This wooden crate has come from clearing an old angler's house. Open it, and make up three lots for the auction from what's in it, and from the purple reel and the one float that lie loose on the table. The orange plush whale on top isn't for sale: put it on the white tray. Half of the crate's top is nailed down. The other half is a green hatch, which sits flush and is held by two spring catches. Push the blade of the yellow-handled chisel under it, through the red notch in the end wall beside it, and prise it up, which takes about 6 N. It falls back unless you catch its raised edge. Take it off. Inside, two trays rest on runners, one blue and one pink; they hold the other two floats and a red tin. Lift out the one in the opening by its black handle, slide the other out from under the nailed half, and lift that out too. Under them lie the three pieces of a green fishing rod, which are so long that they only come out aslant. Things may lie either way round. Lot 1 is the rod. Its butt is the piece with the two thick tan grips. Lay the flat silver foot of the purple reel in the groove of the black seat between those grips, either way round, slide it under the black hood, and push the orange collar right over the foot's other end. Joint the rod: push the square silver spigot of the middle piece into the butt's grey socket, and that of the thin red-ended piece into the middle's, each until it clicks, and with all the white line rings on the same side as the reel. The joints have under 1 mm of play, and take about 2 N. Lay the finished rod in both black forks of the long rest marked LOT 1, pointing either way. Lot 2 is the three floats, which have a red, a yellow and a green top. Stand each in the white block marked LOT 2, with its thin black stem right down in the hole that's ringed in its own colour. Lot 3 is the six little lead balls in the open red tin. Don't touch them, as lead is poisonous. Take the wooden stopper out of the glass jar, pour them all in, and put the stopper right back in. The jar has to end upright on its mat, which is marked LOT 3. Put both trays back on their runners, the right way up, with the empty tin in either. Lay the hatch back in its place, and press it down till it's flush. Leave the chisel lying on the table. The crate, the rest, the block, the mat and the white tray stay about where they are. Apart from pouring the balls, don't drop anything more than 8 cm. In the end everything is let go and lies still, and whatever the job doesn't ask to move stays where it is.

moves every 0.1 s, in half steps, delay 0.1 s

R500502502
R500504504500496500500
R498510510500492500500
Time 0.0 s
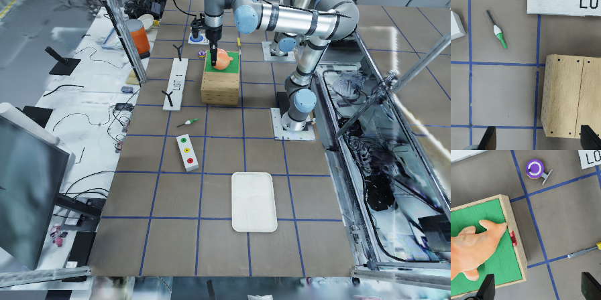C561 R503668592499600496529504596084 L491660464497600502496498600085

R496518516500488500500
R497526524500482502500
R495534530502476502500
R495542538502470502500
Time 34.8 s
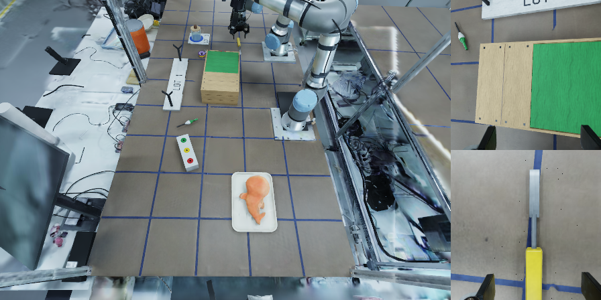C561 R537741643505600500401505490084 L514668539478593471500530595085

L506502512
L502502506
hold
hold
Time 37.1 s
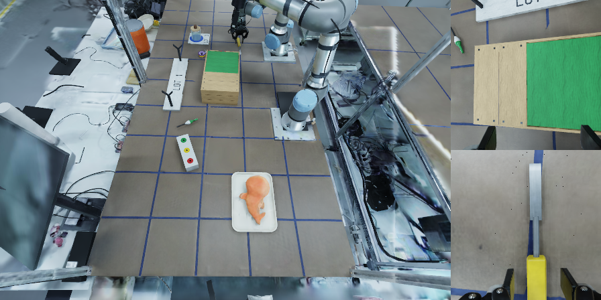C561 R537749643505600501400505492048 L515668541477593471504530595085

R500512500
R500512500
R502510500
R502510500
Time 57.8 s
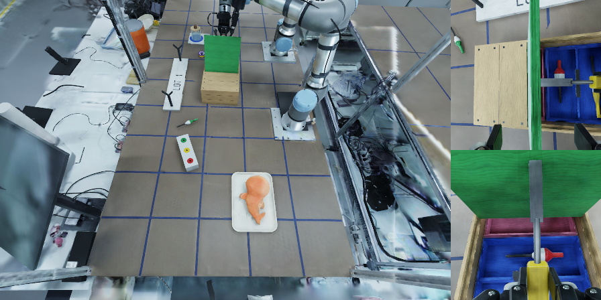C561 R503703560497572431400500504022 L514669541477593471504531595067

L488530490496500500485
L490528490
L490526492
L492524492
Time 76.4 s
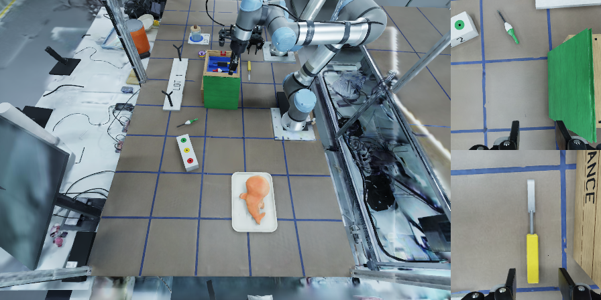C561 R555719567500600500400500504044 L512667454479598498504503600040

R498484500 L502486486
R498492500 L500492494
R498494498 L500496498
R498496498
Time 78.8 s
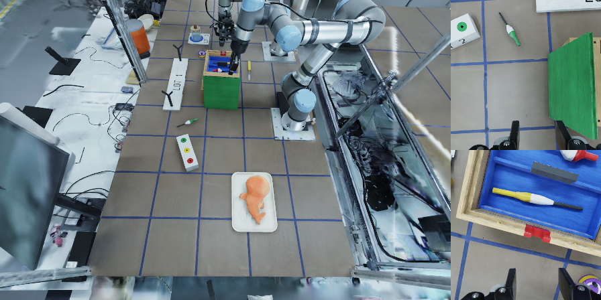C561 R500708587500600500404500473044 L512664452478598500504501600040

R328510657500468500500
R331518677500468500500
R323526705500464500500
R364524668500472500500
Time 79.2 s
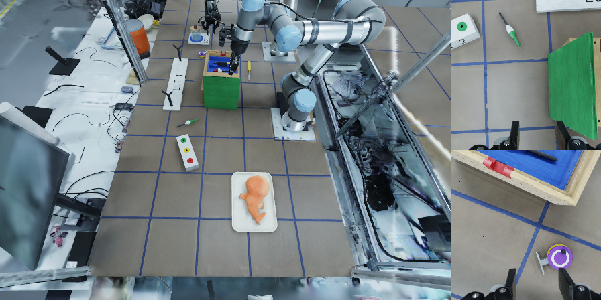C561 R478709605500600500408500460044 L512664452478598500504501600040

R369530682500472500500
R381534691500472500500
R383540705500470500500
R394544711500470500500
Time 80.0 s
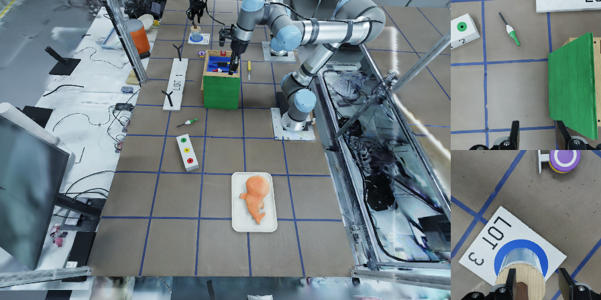C561 R449717651500600500421500439044 L512664452478598500504501600040

R478520573500492500500
R489512542
R495506522
R498504512
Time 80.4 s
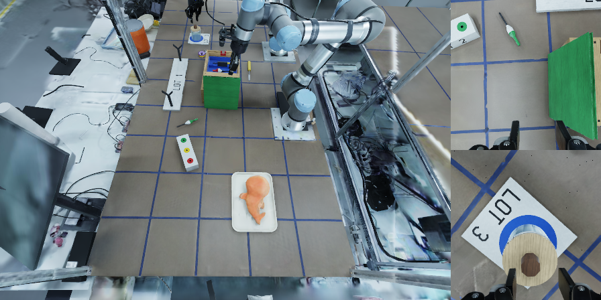C561 R446720662500600500424500436044 L512664452478598500504501600040

R498502506
R500502504
hold
hold
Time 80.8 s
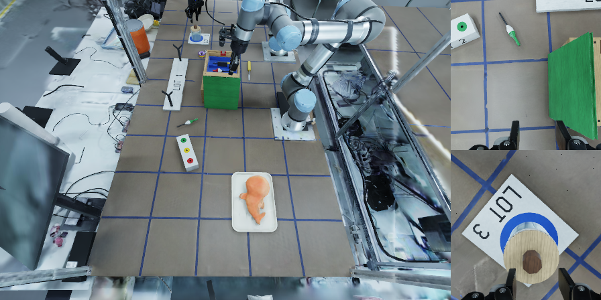C561 R446720663500600500424500435044 L512664452478598500504501600040

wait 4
R502508500500504500500
R502516500500510500500
R504522500500514500500
R504526500500516500500
R506526500500516500500
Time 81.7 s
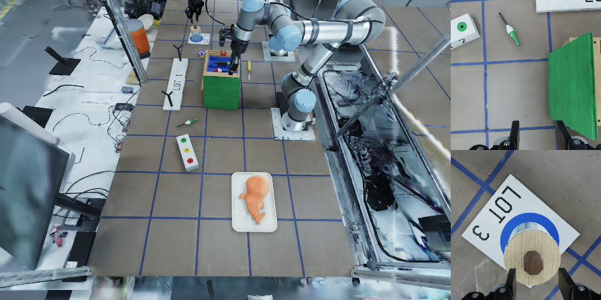C561 R446721663500600500422500438044 L512664452478598500504501600040

R504522500500512500500
R504522500500510500500
R502520500500506500500
R502520500
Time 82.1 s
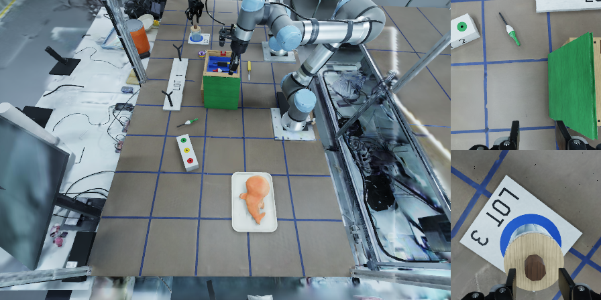C561 R446724663500600500418499442044 L512664452478598500504501600040

R502518500
R502518500500502500500
R502516500
R502514500
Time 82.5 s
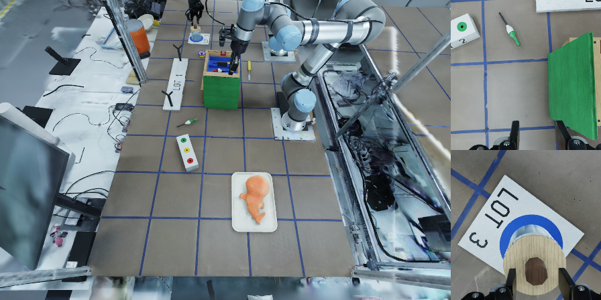C561 R446726663499600500418499443044 L512664452478598500504501600040

R502514500500504500500
R500512500
R500512500
R500508500
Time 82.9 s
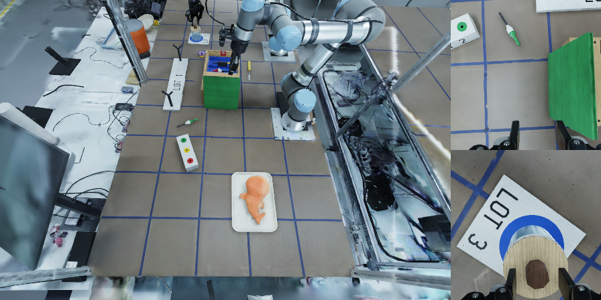C561 R446727663499600500417499444044 L512664452478598500504501600040

R500508500
R502508500
R502510500
R502510500
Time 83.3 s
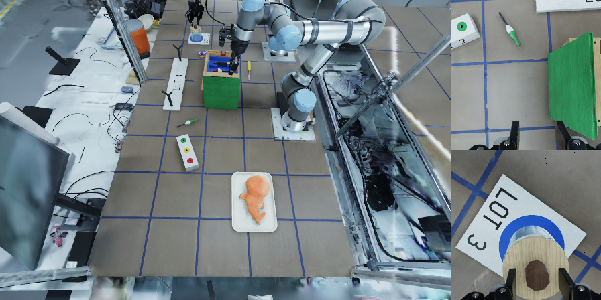C561 R446728663499600500417499445044 L512664452478598500504501600040

R500510500
R500510500
R500510500
R500510500
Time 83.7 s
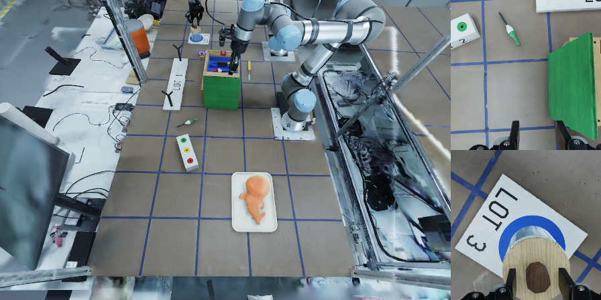C561 R447729663499600500417499445044 L512664452478598500504501600040

R500508500
R500506500
R500504500
hold
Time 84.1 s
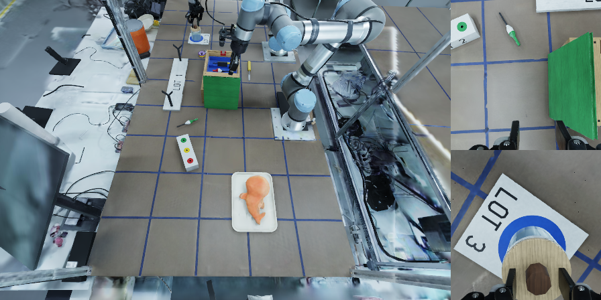C561 R446730663499600500417499445044 L512664452478598500504501600040

hold
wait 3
R500500500500500500460
R500500500500500500460
R500500500500500500460
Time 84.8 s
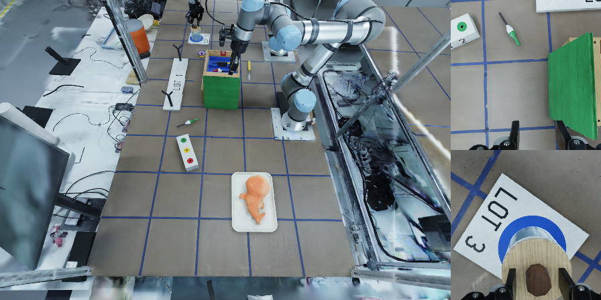C561 R446730663499600500417499445044 L512664452478598500504501600040

hold
R500500500500500500467
R500500500500500500475
R500500500500500500475
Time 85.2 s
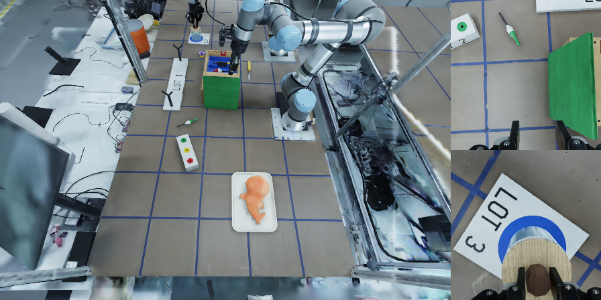C561 R446730663499600500417499445025 L512664452478598500504501600040

R500500500500500500475
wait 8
R500478500
R500456500
R500446496
R498440494
R496454484
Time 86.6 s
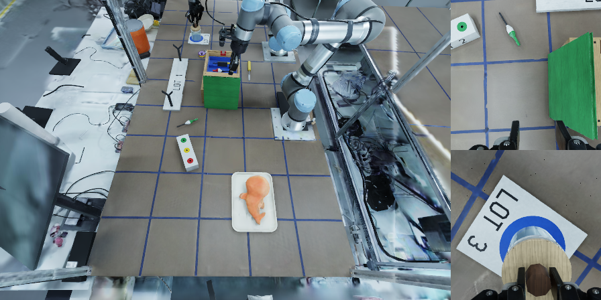C561 R447728663500600499417500445025 L512664452478598500504501600040

R493468474
R493480462
R491490456
R491494454
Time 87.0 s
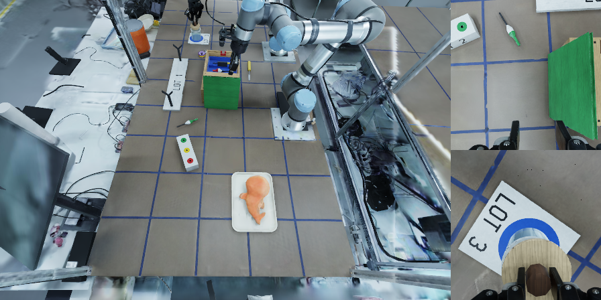C561 R446724660500600499417500445025 L512664452478598500504501600040

R491498452
R491500450
R493500462
R493502460
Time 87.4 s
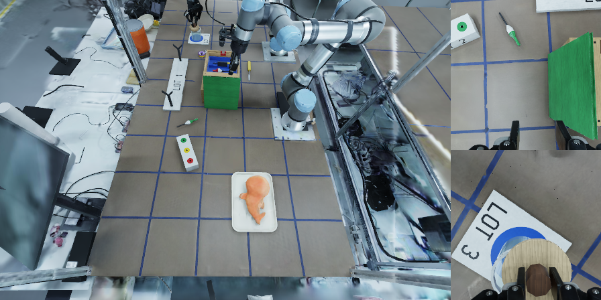C561 R445724655500600499417500445025 L512664452478598500504501600040

R493502460
R493504456
R493504454
R493506452
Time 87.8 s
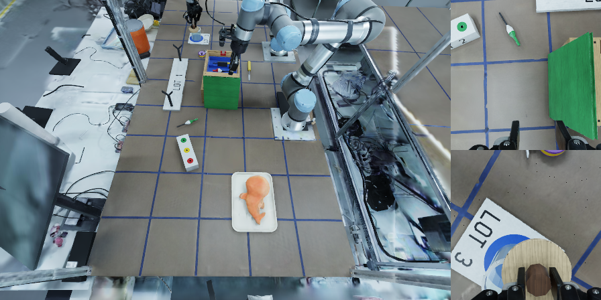C561 R444724650500600500417499445025 L512664452478598500504501600040

R493506450
R493508450
R493506456
R493510458
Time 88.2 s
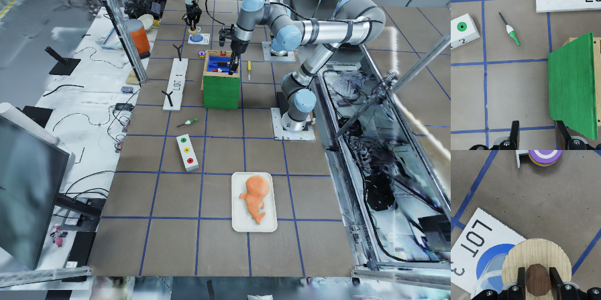C561 R444725645499600500417499445025 L512664452478598500504501600040

R493512458
R493516456
R493518454
R493518454
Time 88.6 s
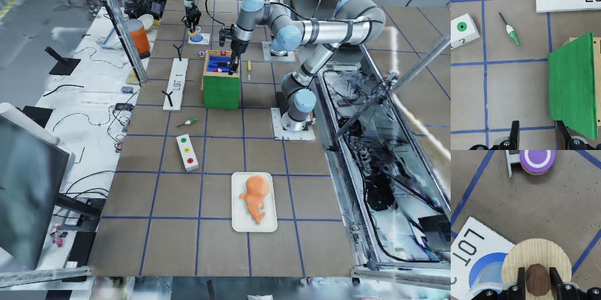C561 R443726640499600500417499445025 L512664452478598500504501600040

R493520454
R495514464
R495522470
R495528476
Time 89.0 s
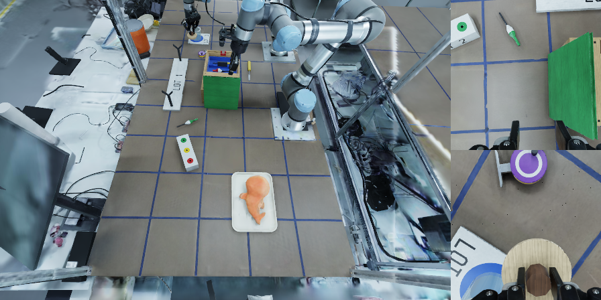C561 R442728635499600500417499445025 L512664452478598500504501600040

R497536480
R498542482
R498544484
R498542484
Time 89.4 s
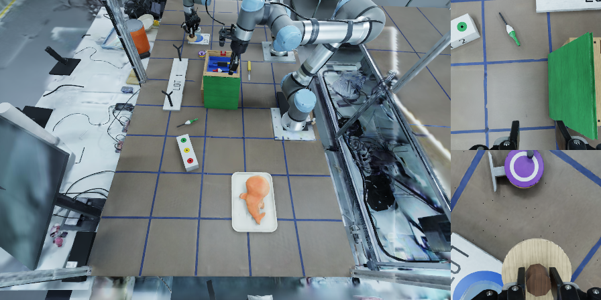C561 R442732632499600500417499445025 L512664452478598500504501600040

R498536486
R498534490
R500532494
R500530496
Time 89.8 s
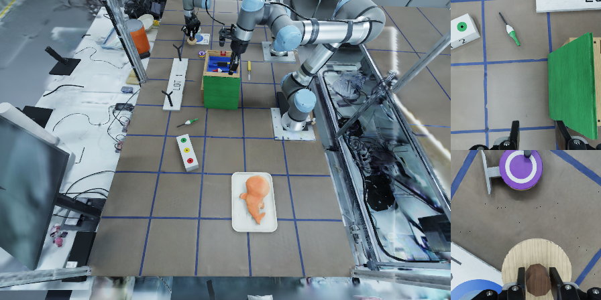C561 R441737631499600500417499445025 L512664452478598500504501600040

R500528498
R500526498
R500524498
R500522498
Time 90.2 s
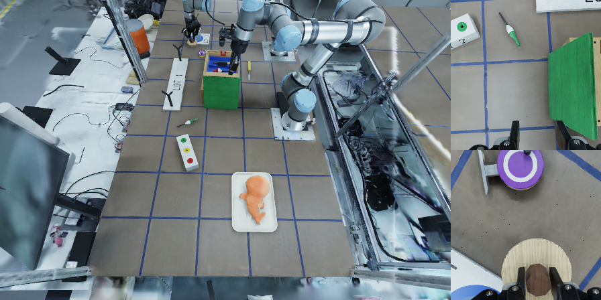C561 R441740631499600500417499445025 L512664452478598500504501600040

R500520498
R500518498
R500516498
R500514498
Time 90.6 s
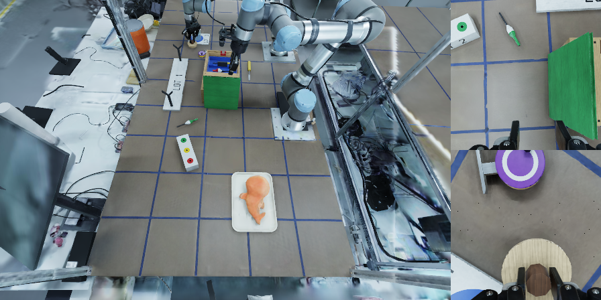C561 R441743631499600500417499445025 L512664452478598500504501600040

R500512498
R500510498
R500510498
R500508498
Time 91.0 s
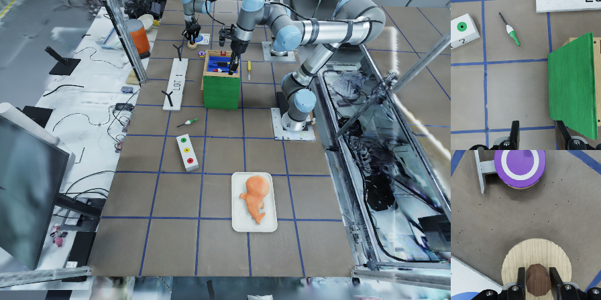C561 R441744631499600500417499445025 L512664452478598500504501600040

R500508498
R500508498
R500508498
R500508498
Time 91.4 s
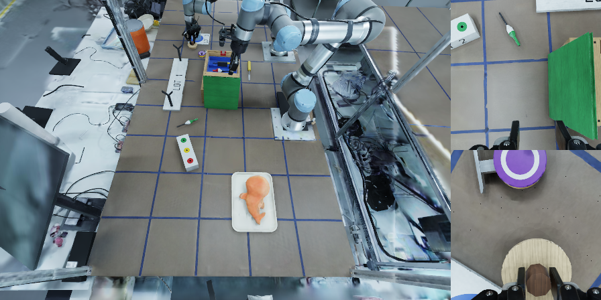C561 R441745631499600500417499445025 L512664452478598500504501600040

R500508498
R500508498
R500508498
R500508498
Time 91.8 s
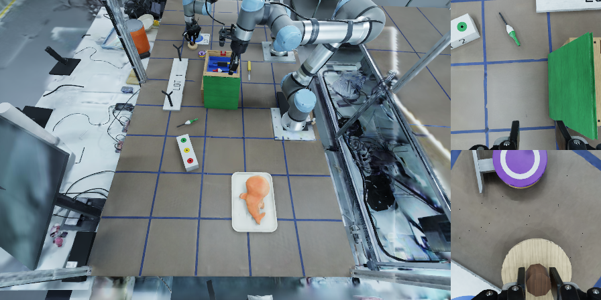C561 R441746631499600500417499445025 L512664452478598500504501600040

R500508498
R500506498
R500504498
hold
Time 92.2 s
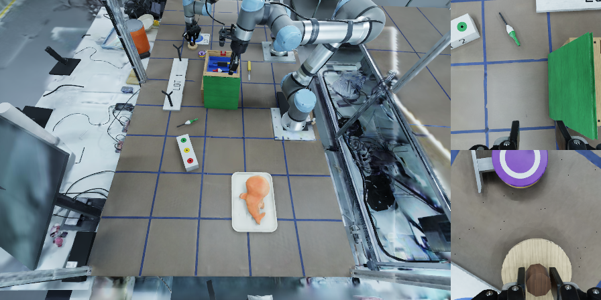C561 R441747631499600500417499445025 L512664452478598500504501600040

hold
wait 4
R500500500500500500521
R500500500500500500521
R500500500500500500521
